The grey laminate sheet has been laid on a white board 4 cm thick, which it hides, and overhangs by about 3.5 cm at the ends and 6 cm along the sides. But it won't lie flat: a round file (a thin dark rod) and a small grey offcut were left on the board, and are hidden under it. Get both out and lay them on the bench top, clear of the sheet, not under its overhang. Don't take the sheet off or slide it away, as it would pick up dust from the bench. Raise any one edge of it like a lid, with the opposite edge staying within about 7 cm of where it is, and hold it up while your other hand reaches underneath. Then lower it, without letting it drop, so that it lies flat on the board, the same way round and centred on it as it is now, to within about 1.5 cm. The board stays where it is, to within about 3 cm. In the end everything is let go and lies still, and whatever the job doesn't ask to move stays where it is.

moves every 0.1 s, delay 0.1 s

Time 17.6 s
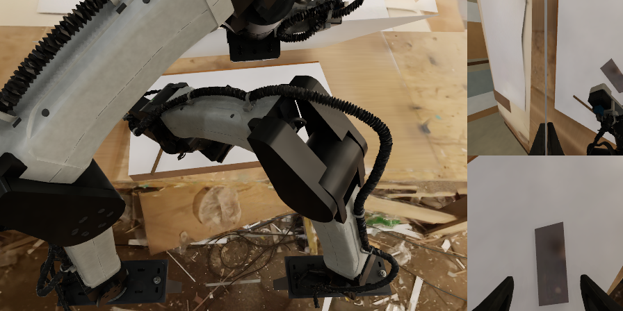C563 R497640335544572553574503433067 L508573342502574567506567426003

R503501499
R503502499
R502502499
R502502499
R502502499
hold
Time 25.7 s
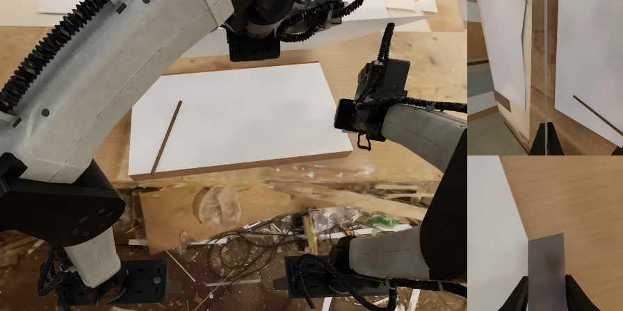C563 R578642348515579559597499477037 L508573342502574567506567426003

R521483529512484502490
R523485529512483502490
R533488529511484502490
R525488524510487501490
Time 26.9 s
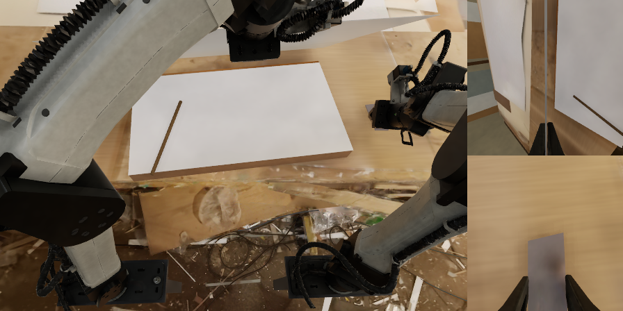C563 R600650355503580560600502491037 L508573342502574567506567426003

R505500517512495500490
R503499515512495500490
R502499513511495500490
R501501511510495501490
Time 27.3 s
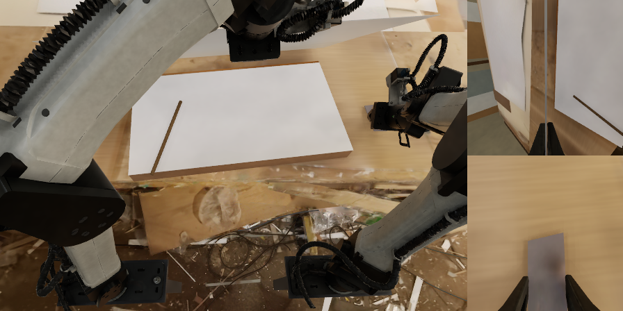C563 R602653357504578562600501492037 L508573342502574567506567426003

R499504509509495501490
R499505508509495502490
R498503507509495502490
R498502506508495502490
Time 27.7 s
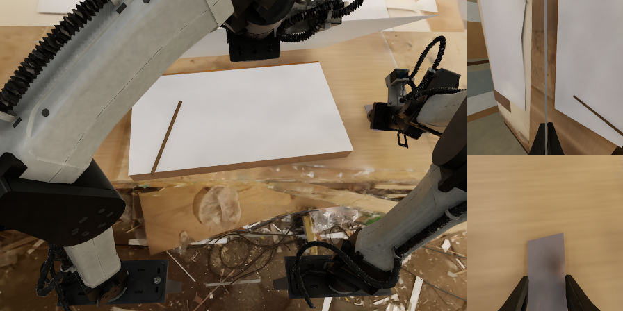C563 R603655358504577563600501492037 L508573342502574567506567426003

R497501505508495502490
R497501505507495502490
R497501504507495502490
R497501504507495502525
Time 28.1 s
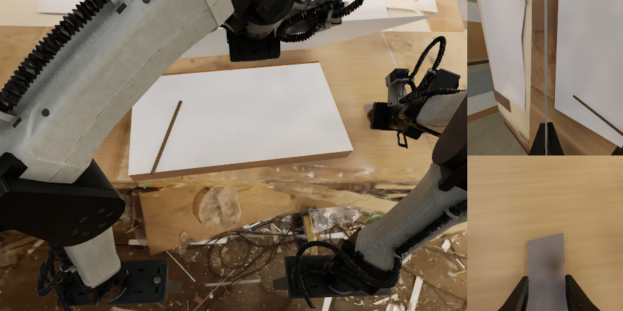C563 R603655359504577564600500493037 L508573342502574567506567426003

R496501504506496502525
R496500504505497502523
R497496506505497501500
R499496504503498500500
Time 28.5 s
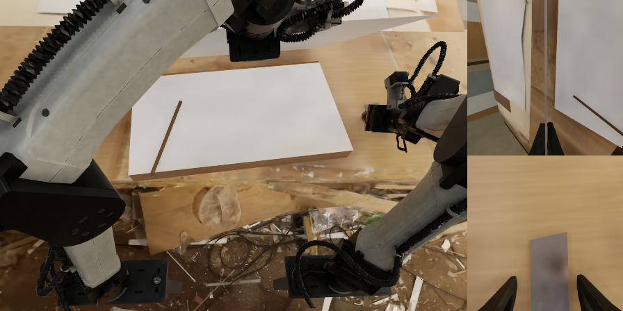C563 R602656359501574567600503496061 L508573342502574567506567426003

R500497503
R501498501
hold
hold
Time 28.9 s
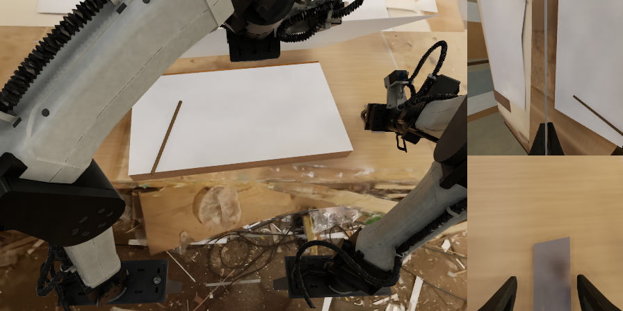C563 R602656360500573569600503498061 L508573342502574567506567426003

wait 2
R501483500
R501466500
R498445498
R497423500
R482422492502501498500
R465435481499502500500
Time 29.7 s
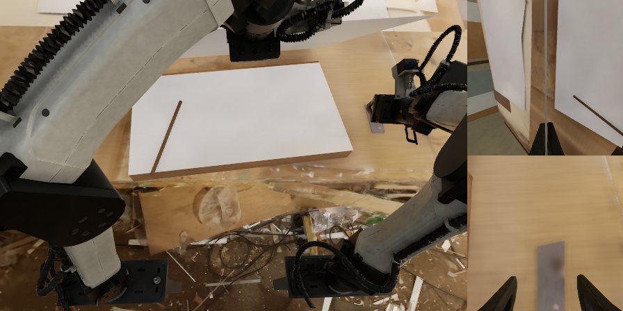C563 R602643360500572570600502498061 L508573342502574567506567426003

R454465471496503502500
R450488468493504503500
R454504465491505503500
R472505474493506502500
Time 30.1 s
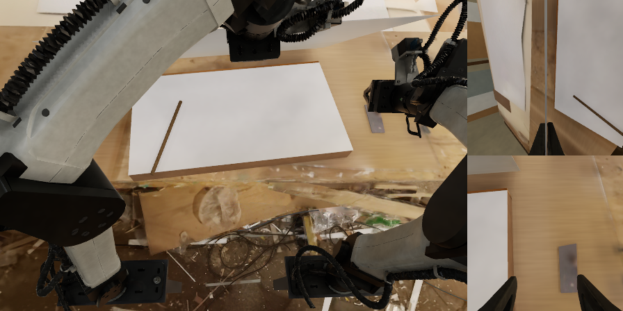C563 R588629355499570571600502500061 L508573342502574567506567426003

R474500477495507500500
R472497477497507499500
R463497473497506499500
R475495479498506500500
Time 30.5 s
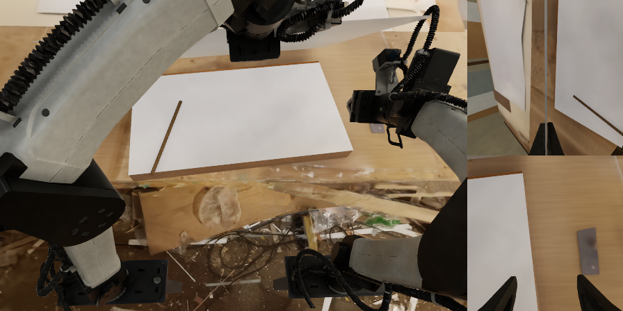C563 R580631349499573568600503498061 L508573342502574567506567426003

R478495479497508499494
R476498478497508499494
R465500472496507499500
R477499477497507499500
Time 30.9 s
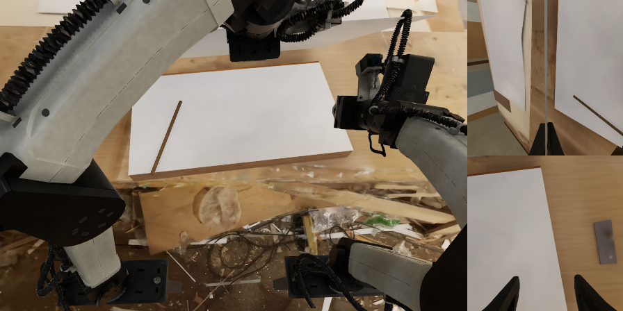C563 R569630344499573568600503498056 L508573342502574567506567426003

R480498479497509499500
R478500478496510499500
R468501475496509499500
R480500479497508498500
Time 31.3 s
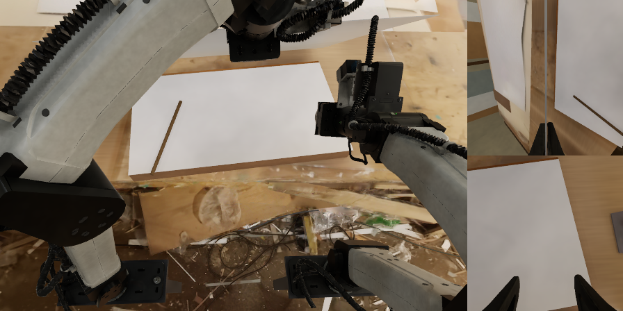C563 R556630339499575567600504498055 L508573342502574567506567426003

R483500480498510498500
R480500480498511497500
R470500478498510497500
R483499483498510498500
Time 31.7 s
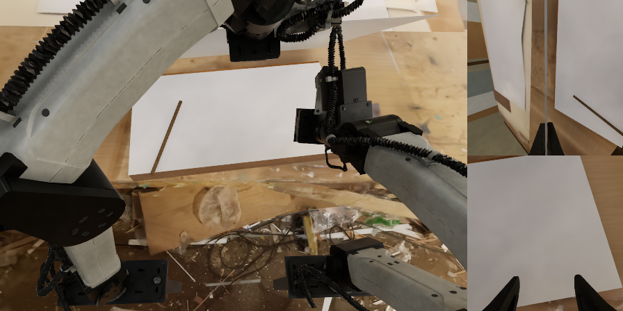C563 R544630334499576565600504497055 L508573342502574567506567426003

R487497487499512497494
R483496490499512497494
R470495489499510497500
R481491495501510498500
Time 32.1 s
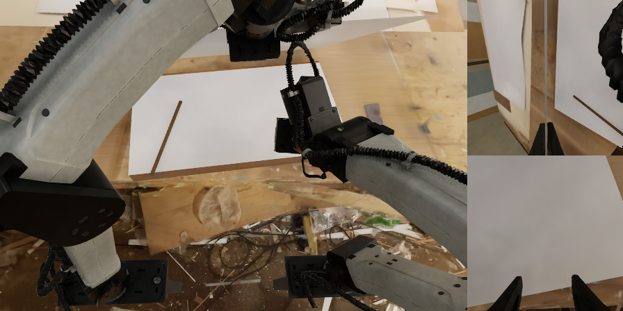C563 R536632330500578562600504494050 L508573342502574567506567426003

R483489498503511498500
R480490498503511497500
R468491497502510496500
R479490499502509497500
